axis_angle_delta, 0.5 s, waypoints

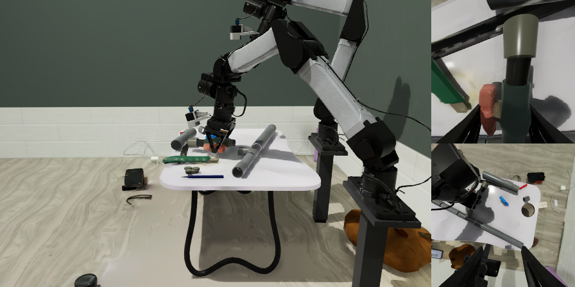R 264 -271 278, 40 5 -91, 25 -97 6, 63. L 366 -103 29, 14 -7 -99, -24 -97 3, 64. Camera 294 938 319, 7 -96 -26, -100 -8 0

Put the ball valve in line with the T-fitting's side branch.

right position: 0.0 0.0 0.0; rotation: 0.38 0.75 -0.54 0.1; gripper: 6.3
left position: 0.5 0.0 0.1; rotation: 0.37 -0.91 0.19 2.4; gripper: 2.3
